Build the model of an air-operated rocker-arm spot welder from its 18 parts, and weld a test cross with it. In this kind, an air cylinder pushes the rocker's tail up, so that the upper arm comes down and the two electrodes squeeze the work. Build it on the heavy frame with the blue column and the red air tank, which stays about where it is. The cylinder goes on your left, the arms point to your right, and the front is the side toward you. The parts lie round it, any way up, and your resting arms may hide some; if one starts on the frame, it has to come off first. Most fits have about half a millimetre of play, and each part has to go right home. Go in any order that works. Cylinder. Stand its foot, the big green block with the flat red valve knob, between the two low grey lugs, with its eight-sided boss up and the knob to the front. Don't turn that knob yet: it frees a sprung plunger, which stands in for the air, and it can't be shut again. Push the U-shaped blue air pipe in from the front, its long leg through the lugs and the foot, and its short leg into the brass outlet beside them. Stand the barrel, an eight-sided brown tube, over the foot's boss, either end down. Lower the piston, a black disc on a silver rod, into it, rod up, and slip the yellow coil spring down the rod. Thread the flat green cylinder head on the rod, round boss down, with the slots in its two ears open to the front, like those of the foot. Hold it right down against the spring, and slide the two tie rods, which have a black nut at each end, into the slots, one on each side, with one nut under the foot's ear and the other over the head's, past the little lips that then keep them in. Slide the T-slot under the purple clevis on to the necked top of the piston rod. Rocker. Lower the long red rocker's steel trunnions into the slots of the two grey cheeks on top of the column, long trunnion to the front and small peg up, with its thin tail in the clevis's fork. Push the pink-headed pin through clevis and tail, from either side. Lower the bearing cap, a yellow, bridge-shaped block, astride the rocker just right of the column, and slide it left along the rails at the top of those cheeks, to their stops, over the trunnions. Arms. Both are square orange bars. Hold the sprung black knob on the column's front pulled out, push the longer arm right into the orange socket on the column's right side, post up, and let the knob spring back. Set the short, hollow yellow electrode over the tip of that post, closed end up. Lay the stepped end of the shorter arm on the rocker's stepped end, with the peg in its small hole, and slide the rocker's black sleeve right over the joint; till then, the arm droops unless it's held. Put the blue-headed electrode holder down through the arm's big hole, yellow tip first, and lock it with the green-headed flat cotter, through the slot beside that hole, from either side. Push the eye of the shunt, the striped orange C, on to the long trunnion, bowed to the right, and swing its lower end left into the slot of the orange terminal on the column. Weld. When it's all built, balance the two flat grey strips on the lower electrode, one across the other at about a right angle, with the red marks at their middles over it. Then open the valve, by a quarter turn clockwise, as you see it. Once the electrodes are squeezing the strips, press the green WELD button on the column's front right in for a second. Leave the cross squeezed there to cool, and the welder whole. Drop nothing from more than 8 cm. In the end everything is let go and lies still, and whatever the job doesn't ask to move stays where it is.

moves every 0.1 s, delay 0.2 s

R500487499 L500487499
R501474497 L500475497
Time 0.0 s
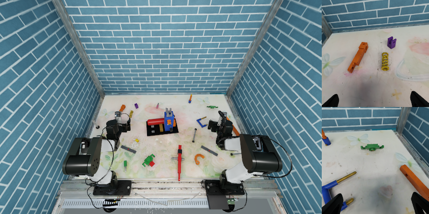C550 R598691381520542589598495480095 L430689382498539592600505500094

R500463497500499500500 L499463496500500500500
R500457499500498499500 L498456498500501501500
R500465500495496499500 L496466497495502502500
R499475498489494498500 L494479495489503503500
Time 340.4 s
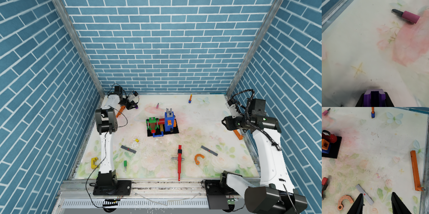C550 R587649353485579559597500524037 L447705429560573533552495415024

L525439474505507499490
L523444470504507499490
L522454464502507499490
L525456452499508499490
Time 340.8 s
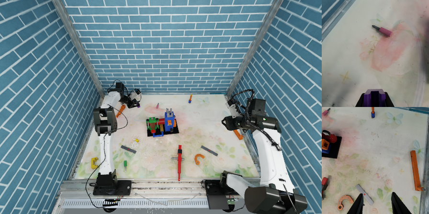C550 R587649353485579559597500524037 L454691422562573530546497411024

L528450449500509499490
L527449451502509498490
L522453453503508498490
L517463457501506498490
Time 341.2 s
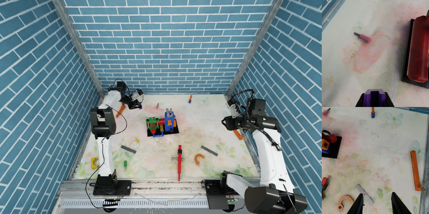C550 R587649353485579559597500524037 L461682409563574523540495408024

L515469457500506498490
L516472456500506498490
L515473456500507498490
L515472454501507498490
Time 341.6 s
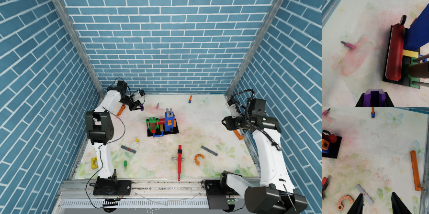C550 R587649353485579559597500524037 L466673398565574520534495406024

L514471453501507498490
L512475453500506498490
L513474453502506497490
L513475452504506497490
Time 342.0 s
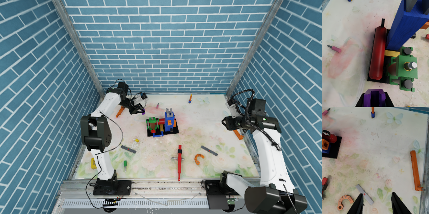C550 R587649353485579559597500524037 L470668386566574515528495404024

L511480461503504497490
L516486472505504497490
L521494480505503497490
L526503484505504497490
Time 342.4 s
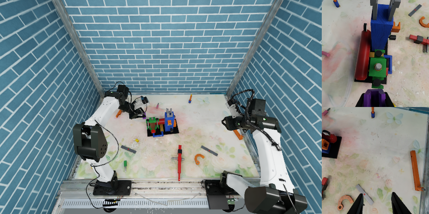C550 R587649353485579559597500524037 L473662373567573514523498403024

L525503488505503497490
L517497495506501497490
L512495496505501497490
L510494495505501497490
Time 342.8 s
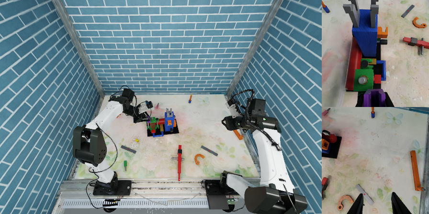C550 R587649353485579559597500524037 L480666368568572511517498402024

L510495492504501497490
L510496490503502497490
L509494491504501497490
L506494496503501498490
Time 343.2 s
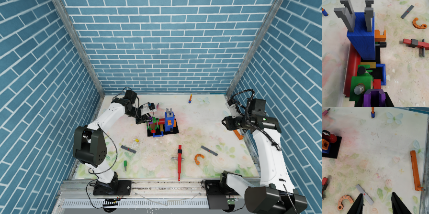C550 R587649353485579559597500524037 L483667368569571511515500401024

L504494499501501498490
L502494503
L502494503
L502496501
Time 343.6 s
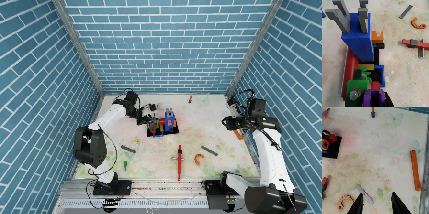C550 R587649353485579559597500524037 L485668367570571510514500401024

L502497499
L502496499
L501496499
L501496499
L502496499
L502497499
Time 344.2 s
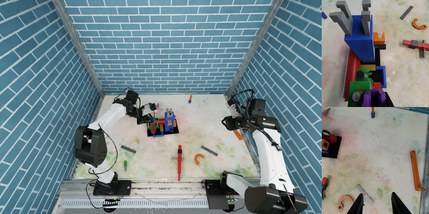C550 R587649353485579559597500524037 L485668368570571511514501401024

L501498499
hold
hold
hold
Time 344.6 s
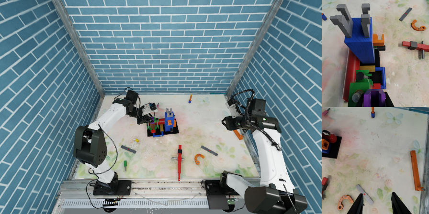C550 R587649353485579559597500524037 L485667368571570510514501401024

L500499501
L500499502
L500499504
L500500505
L500502505
L500503505
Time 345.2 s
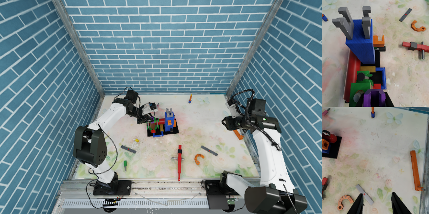C550 R587649353485579559597500524037 L486666368571569511514501401024

L500503504
L499502503
L499502502
L499502501
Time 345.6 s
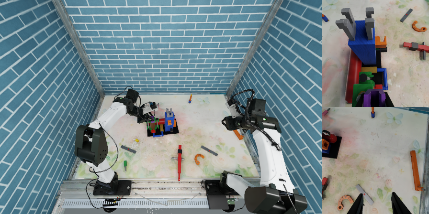C550 R587649353485579559597500524037 L486666369571569510513501401024

L499502502
L499502502
L499502501
L499502501
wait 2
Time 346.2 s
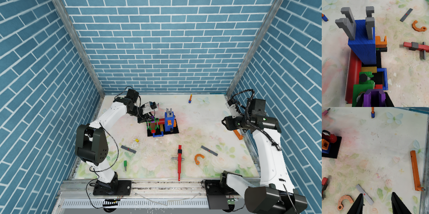C550 R587649353485579559597500524037 L486667370571570510513500401024

L499501501
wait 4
L500500501
L500500502
L499500503
L499499504
L499499504
L500499503
L500500503
